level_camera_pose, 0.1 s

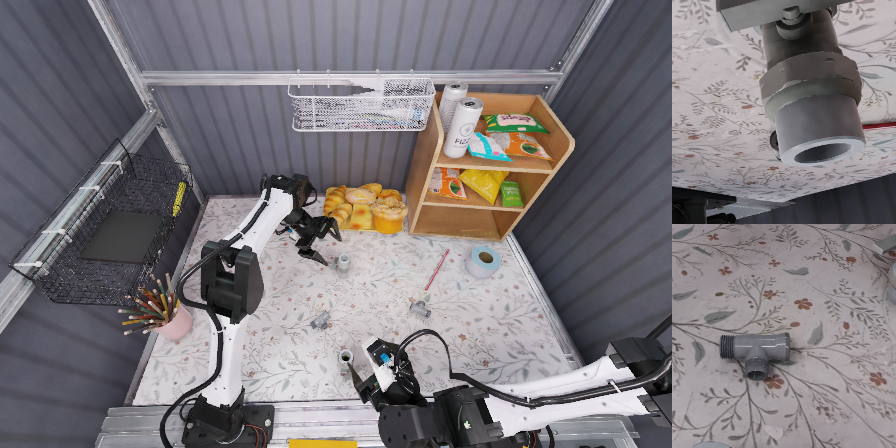R 61 642 166, -51 40 76, 81 -5 58, 79. L -18 644 441, 62 77 -18, 46 -16 88, 79. Camera 791, -1 77 64, 100 1 0
R515661291449540576581495558079 L496661360562577482546484588079

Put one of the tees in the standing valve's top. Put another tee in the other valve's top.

R524663294450559563571486569078 L493660354550585483567475570078
